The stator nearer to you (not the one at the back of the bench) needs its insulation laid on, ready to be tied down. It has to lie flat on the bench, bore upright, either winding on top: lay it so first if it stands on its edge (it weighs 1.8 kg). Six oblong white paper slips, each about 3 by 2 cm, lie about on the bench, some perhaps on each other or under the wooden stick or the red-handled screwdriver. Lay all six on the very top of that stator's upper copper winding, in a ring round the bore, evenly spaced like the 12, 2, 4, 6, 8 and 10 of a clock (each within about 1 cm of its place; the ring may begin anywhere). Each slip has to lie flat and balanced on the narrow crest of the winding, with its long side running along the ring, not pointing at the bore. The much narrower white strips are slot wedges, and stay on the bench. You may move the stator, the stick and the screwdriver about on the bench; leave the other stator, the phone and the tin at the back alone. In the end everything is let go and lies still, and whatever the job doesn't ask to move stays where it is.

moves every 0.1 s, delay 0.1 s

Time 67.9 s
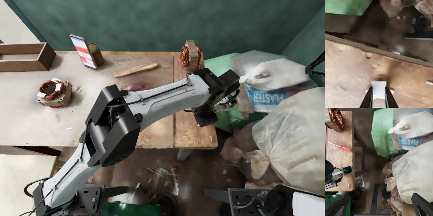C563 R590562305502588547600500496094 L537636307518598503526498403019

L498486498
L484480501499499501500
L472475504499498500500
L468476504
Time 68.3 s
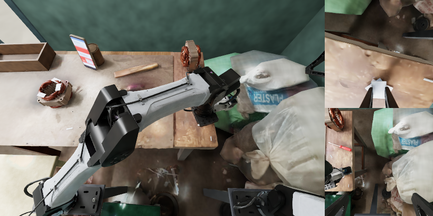C563 R590562305502588547600500496094 L535635306516599501526497403019

L466471512501497497500
L466471517503496496500
L461477516503496496500
L471481513503497496500
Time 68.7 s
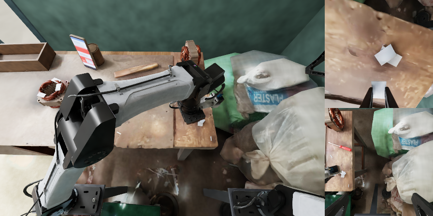C563 R590562305502588547600500496094 L522631307514599500529496404019

L472482513503498496500
L471481514503498496500
L463481514503497496500
L469481513503497497500
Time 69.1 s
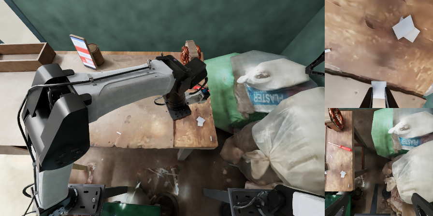C563 R590562305502588547600500496094 L511629310514599500532496405019

L469481513503497497500
L469483513503498497500
L461485511502498497500
L468485511503498497500
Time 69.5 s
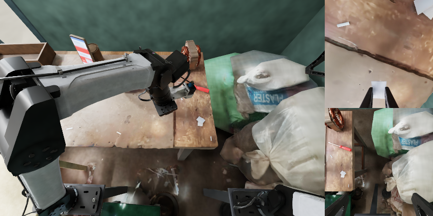C563 R590562305502588547600500496094 L497626313514599501536496407019

L468483512503498497500
L468483511503499497500
L461484511502498498500
L467486510502498498500
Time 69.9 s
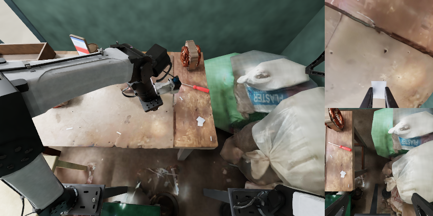C563 R590562305502588547600500496094 L488624316515599502539496408019

L467485509503498498500
L465486507502499499500
L460486507502499499500
L466486508502498499500
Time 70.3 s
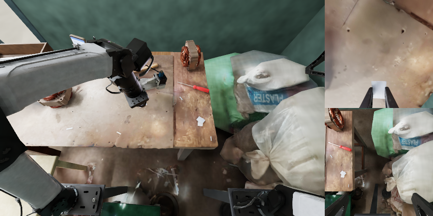C563 R590562305502588547600500496094 L476622320515599504542497409019

L465487506501498499500
L464487505
L459488504500499499500
L464488503
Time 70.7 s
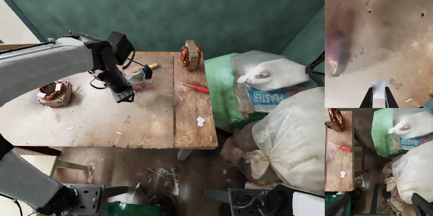C563 R590562305502588547600500496094 L465620324516599506545498411019

L465488501500499499500
L465488502500499499500
L460487503499498499500
L465488502
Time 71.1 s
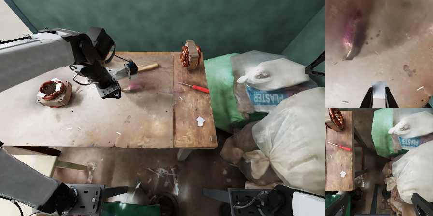C563 R590562305502588547600500496094 L451618327516599507549498413019

L466487502500499499500
L466484504501500499500
L461482507502499499500
L467482507
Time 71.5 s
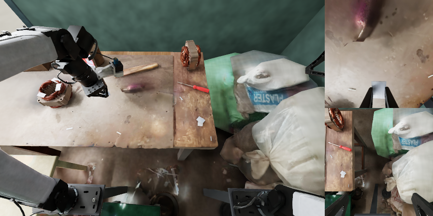C563 R590562305502588547600500496094 L439618329515599506552497415019

L468484507501499499500
L467485506
L462485507500499499500
L467491505
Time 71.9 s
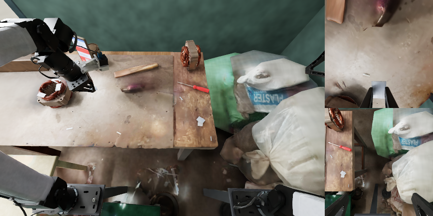C563 R590562305502588547600500496094 L429614332515598509554499416019

L468495503498499499500
L467495503497499498500
L461493506498498498500
L467493505498498498500
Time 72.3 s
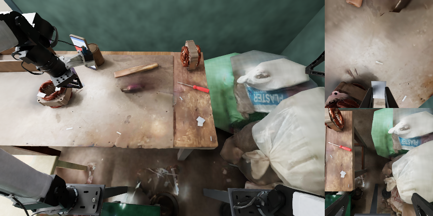C563 R590562305502588547600500496094 L417612335515598510557500418019

L469494503498499498500
L469494503497499498500
L464494505498499498500
L468495503498498498500
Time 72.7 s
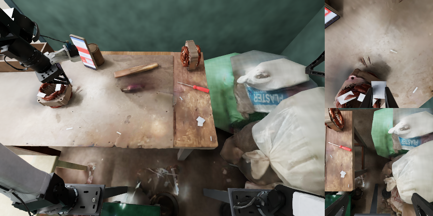C563 R590562305502588547600500496094 L403610339514598511560501420019

L469496501497499498500
L469495502497499498500
L465495504498498498500
L469497501497498497500
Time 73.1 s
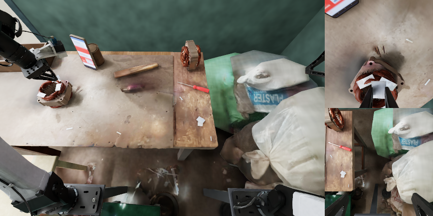C563 R590562305502588547600500496094 L392608343513598512562502422019

L475501498497498497500
L481504498497499497500
L485506498497499497500
L485505499498499497500
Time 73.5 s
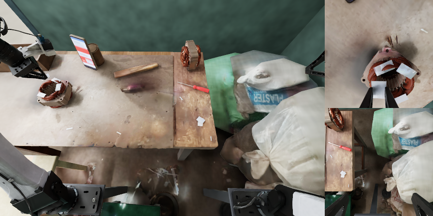C563 R590562305502588547600500496094 L383609344513598512564501423019

L487504499498498497500
L492502498498499497500
L496504498498499497500
L500506497498499497500
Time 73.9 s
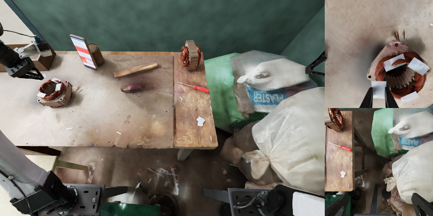C563 R590562305502588547600500496094 L379610344513598512565501424019

L501509497498499497500
L500511497498499497500
L500513497498498497500
L500510498499498497500
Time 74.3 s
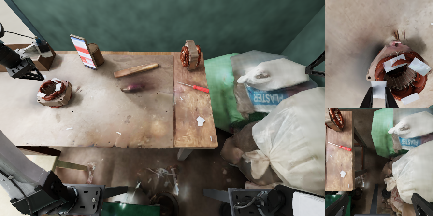C563 R590562305502588547600500496094 L380612344513598511565500424019

L500508498499498498500
L499505498
L499503498
L499502498
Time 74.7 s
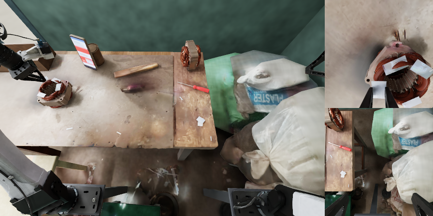C563 R589562305502588547600500496094 L380613344514598511565499424019

L500502498
L500502498
L500502498
L500502498
L500502498
L500502497
L500502498
L500502498
L500502498
L500502498
L500502498
L500502498
L500502498
L501502498
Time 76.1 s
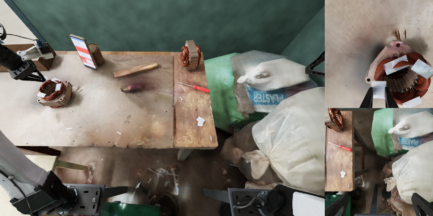C563 R589562305502588547600500496094 L379613344514598511565499424019

L501502498
L501501498
L501501498
L501501498
L501501498
L501501498
L502499498
L503497498
L503499499
L503500500
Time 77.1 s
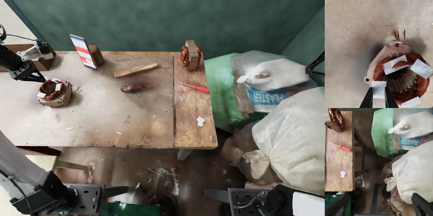C563 R589562305502588547600500496094 L380614344515598510566498425019

L502501500
L502503500
L502502501
L501499503
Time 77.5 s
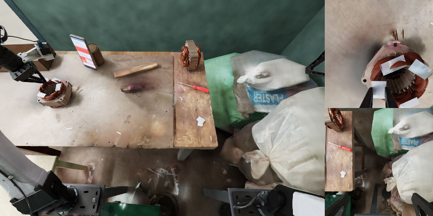C563 R589562305502588547600500496094 L380615343516598509566496425019

L500498504
L500497504
L500497504
L500498504
L500498504
L500497504
L500497504
L500497505
L500497504
L500497504
L500497504
L500498504
L500498505
L500497504
L500498504
L500498504
L500497504
L500497504
L500497504
L500497504
L500498504
L500497504
L500497504
L500495504
L500492505
L500493505
L500495505
L501498504
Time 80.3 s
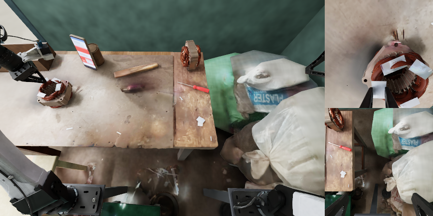C563 R589562305502588547600500496094 L380614343515598510566497425019

L501500503
L501500503
L501500503
L501500503
L501500503
L500500503
L500500502
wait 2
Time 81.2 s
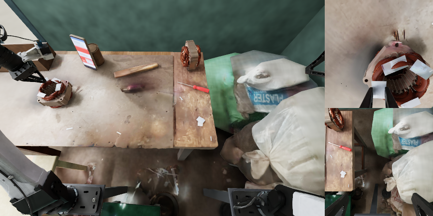C563 R589562305502588547600500496094 L380614344515598510566498425019

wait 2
L500500501500500500514
L500500500500500500513
L500500500500500500508
hold
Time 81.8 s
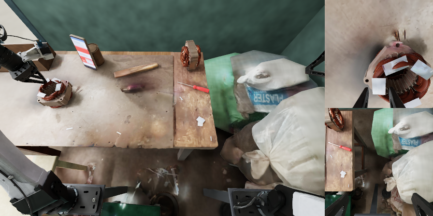C563 R589562305502588547600500496094 L380614344515598510566498425031

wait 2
L500492500
L501483500
L515480497501504499500
L530481493501507498500
L534485490500508498500
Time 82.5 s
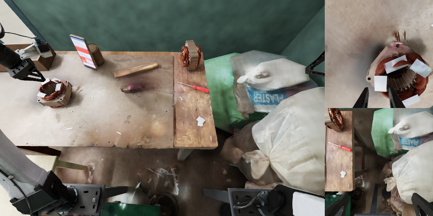C563 R589562305502588547600500496094 L381613344515598510565498424031

L540483489503510498500
L540482491506510499500
L543485490506511498500
L532486496507509499500
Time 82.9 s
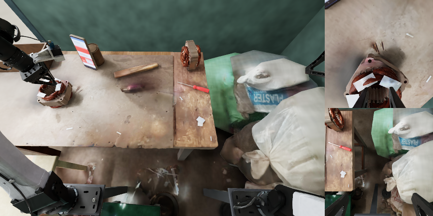C563 R589562305502588547600500496094 L395613339520598505557493418031

L532488499508510499500
L534491497507511499500
L540491494507512499500
L532489497507510499500
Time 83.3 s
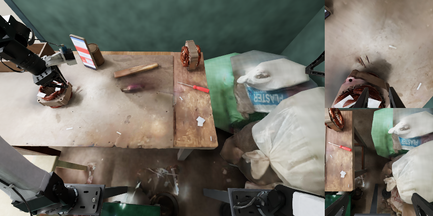C563 R589562305502588547600500496094 L405614337523597505550492414031

L534488498508510499500
L535490498508510498500
L540492495507511498500
L532491497507509498500
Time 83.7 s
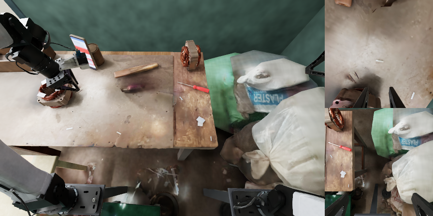C563 R589562305502588547600500496094 L417615334525597504541493409031

L534490498507509497500
L535491497507509497500
L540492494506510497500
L533491496506508497500
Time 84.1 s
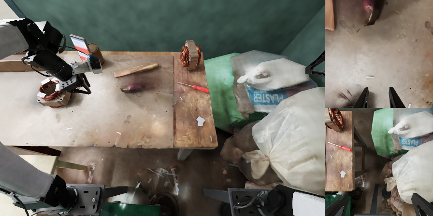C563 R589562305502588547600500496094 L430617331528596502529494404031

L535491497506508497505
L536492496506508496505
L540493494506509496500
L534491496506508496500
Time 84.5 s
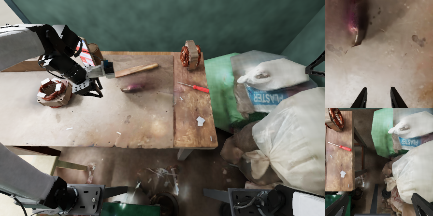C563 R589562305502588547600500496094 L440618329530595501520494402036

L535491497506508496500
L537491497506508496500
L541493495505509496500
L534492495504508496500
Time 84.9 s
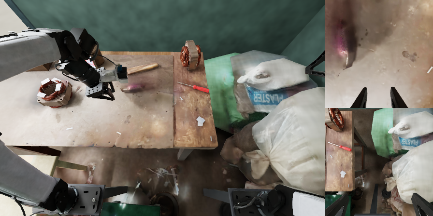C563 R589562305502588547600500496094 L452619327533595499510495401036

L535492496504508495500
L537495495503508495500
L541497494503509495500
L535498495503507496500
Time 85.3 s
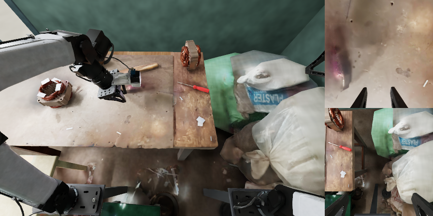C563 R589562305502588547600500496094 L465619324536593497498498400036

L536500495502507496500
L537502496501508496500
L542504495501509496500
L535500498501507496500
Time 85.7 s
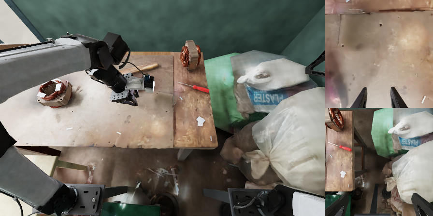C563 R589562305502588547600500496094 L475621320537593494490497401036

L538496499502508495500
L540495501503508494500
L545497500503509494500
L537497499502508495500
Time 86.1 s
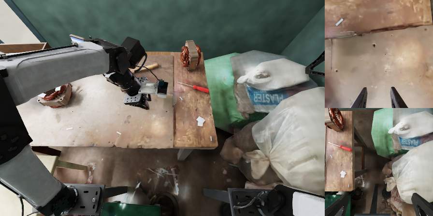C563 R589562305502588547600500496094 L486623318539592490481497402036

L539497497502508495505
L541496498502508495505
L546497498502510494500
L537497499501508495500
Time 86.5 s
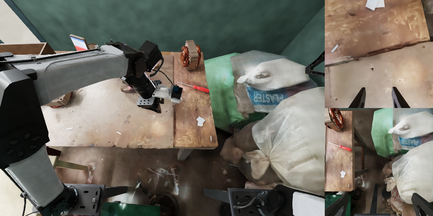C563 R589562305502588547600500496094 L498624315540591486471498404040

L538497496500508495500
L539497496500509495500
L544498495500510495500
L534498494500509496500
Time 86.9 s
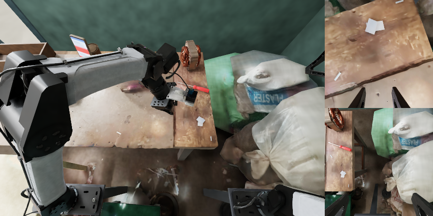C563 R589562305502588547600500496094 L510626314542589482462499407040

L535499490499510497500
L536498490499510497500
L541499491499511496500
L532499491499510497500
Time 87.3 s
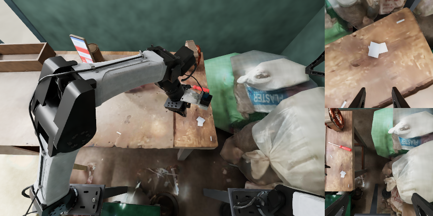C563 R589562305502588547600500496094 L523627312542588478454500411040

L526502489498510498500
L520504491498509498500
L518505493498509498500
L515505494498508498500
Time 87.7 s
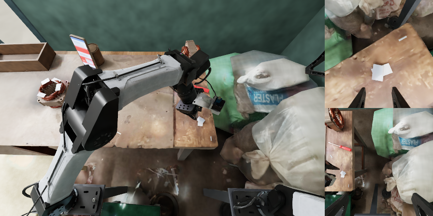C563 R589562305502588547600500496094 L532630309542587474446500416040

L512503495499507498500
L508500495499506498500
L506500495499506498500
L505501496499505498500
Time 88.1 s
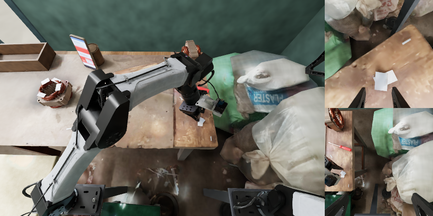C563 R589562305502588547600500496094 L535632309541586471443499418040

L503503497499505498500
L502505497499505498500
L503504498500505498500
L503501499500504498500
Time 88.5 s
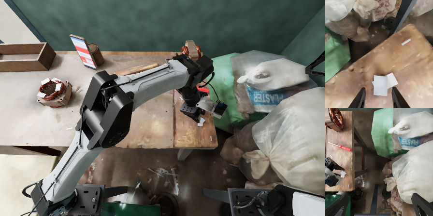C563 R589562305502588547600500496094 L535635308540586468440499420040

L503498499500503498500
L503495499500502498500
L503495499500502498500
L503495499500502498500
L503495500500502498500
L503495500500502498500
L503495499
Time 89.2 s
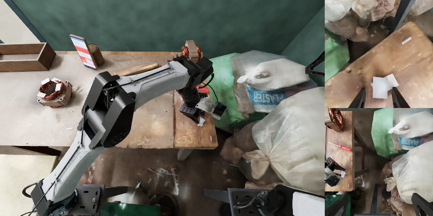C563 R589562305502588547600500496094 L535636308540586468439499421040

L502496499
L502496499
L502496499
L502496499
L502496499
L502496499
L502496499
L502496499
L502496499
L502496499
L502497499
L501498499
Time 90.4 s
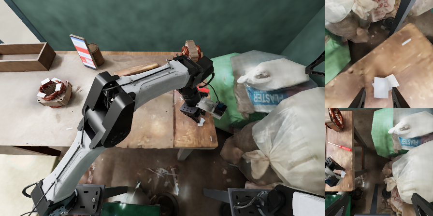C563 R589562305502588547600500496094 L536635308541586468439500421040

hold
hold
L503499498501501499496
L505499496
L505501496
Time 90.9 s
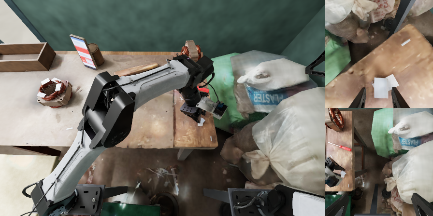C563 R589562305502588547600500496094 L536635308541585467438500421038

L504503497
L503504500
L501506501
L500506500
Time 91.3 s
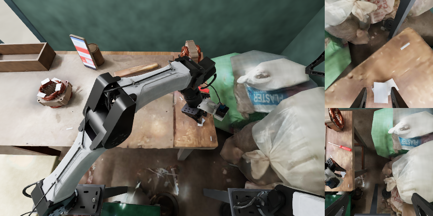C563 R589562305502588547600500496094 L537635307541585468437501422037

L500506500
L500505500500499500495
L500503501501499500495
L500503501501499500495
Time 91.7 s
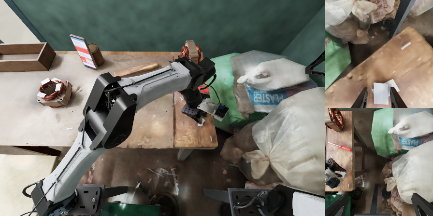C563 R589562305502588547600500496094 L537635307541585468437501422034

L500503500500499500495
L500502500501499500495
L500502500501499500495
L500502500501499500495
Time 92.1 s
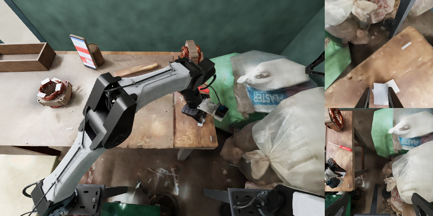C563 R589562305502588547600500496094 L537636307541585467437501422027

L500502501501499500495
L500502501501499500495
L500502502501499500495
L499502502502499500495
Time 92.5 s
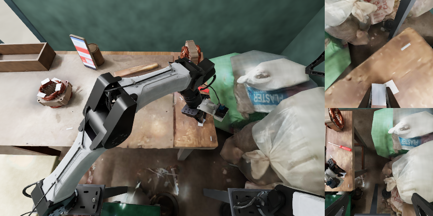C563 R589562305502588547600500496094 L538636307542585467437501422021

L499502502501499501495
L498502501501499501495
L498502501501499501495
L498493501501499501508
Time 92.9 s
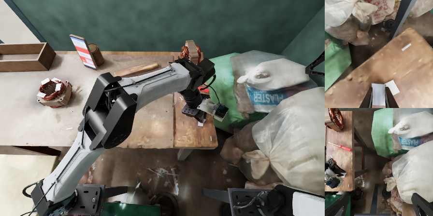C563 R589562305502588547600500496094 L538636307542584467437501422019

L497485501
L484479503501496501500
L471473505501492501500
L469471505501491501500
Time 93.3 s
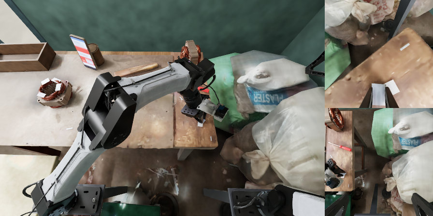C563 R589562305502588547600500496094 L536636305541585466437499422019

L466469513503489499500
L466471519505488497500
L459477516505487497500
L469480515505489497500
